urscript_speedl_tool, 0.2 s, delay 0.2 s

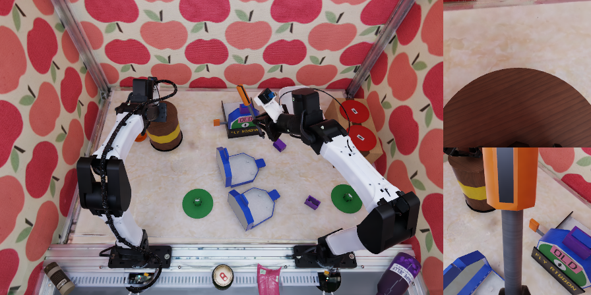R 120 680 506, -69 53 49, 58 0 82, 9. L -226 780 621, 5 76 65, 100 -1 -7, 48. Camera 963, 1 86 51, 100 -1 0

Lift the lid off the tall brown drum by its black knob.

speedl(in_tool([0.000, 0.000, 0.000, 0.00, 0.00, 0.00]), a=5) # right
rq_move(255) # right
speedl(in_tool([0.000, 0.002, 0.000, 0.00, 0.00, 0.00]), a=5) # left
rq_move(245) # left
